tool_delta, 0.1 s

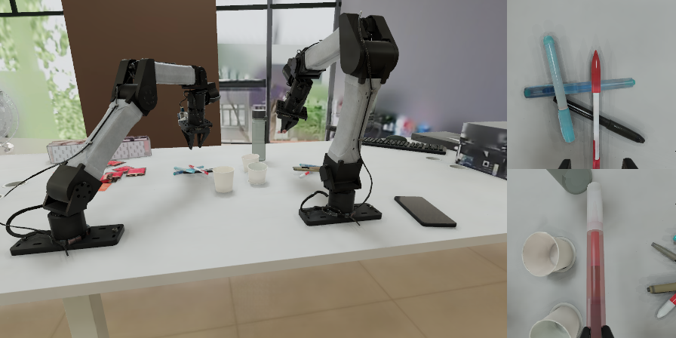R 105 161 950, -24 85 47, 97 25 5, 8. L -213 223 980, -13 97 20, 78 -2 63, 35. Camera 329, 0 31 95, 100 0 0

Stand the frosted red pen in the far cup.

R505471488496493518492 L500493500503500500499
